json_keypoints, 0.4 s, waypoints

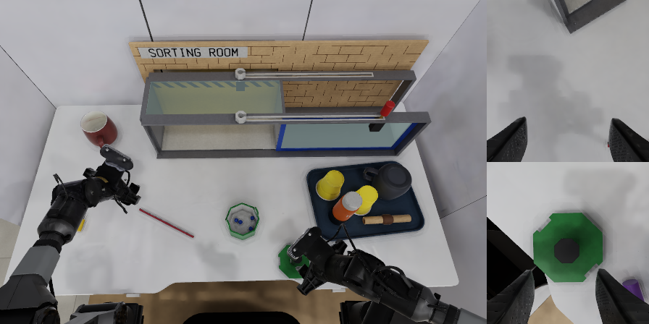R 118 -158 98, 23 25 -94, 71 -71 -2, 46. L 320 308 111, 49 -5 -87, -45 -87 -20, 63. Camera 2 2 868, 45 -1 -89, 0 -100 1
{"right": {"points": [90.2, -188.0, 210.9, 94.9, -134.4, 98.7, 141.3, -181.1, 97.6]}, "left": {"points": [261.6, 314.2, 216.0, 301.1, 272.1, 103.0, 338.9, 344.1, 119.8]}}

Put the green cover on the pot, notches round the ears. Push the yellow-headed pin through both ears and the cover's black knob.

{"right": {"points": [90.8, -187.3, 210.5, 96.1, -134.2, 98.2, 141.7, -180.0, 97.3]}, "left": {"points": [183.7, 457.1, 183.3, 210.4, 412.4, 67.2, 219.4, 496.3, 67.7]}}
